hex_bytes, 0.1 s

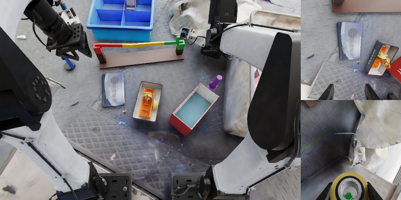R 236 464 425, 33 73 59, 28 -68 68, 45. L -219 424 337, 21 98 3, 97 -21 11, 44. Camera 659, 0 92 39, 100 0 0

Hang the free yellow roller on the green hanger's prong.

7E67F0810800800800AD280080080080080080088C
